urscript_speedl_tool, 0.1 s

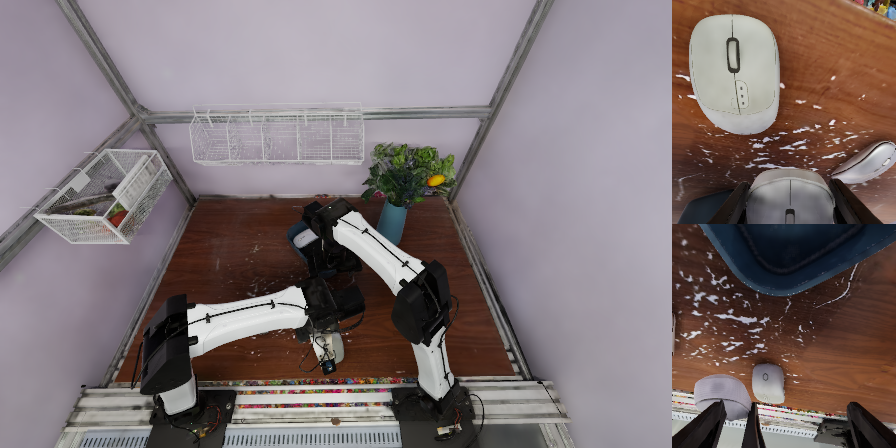R -8 646 335, -2 100 -9, 98 4 20, 86. L -62 705 216, -13 97 18, -94 -7 -33, 57. Camera 798, 0 78 63, 100 0 0

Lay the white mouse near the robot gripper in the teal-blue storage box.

speedl(in_tool([-0.038, -0.048, 0.007, -0.01, -0.02, 0.12]), a=5) # right
rq_move(6) # right
speedl(in_tool([0.009, -0.018, -0.004, 0.20, -0.04, 0.55]), a=5) # left
rq_move(152) # left
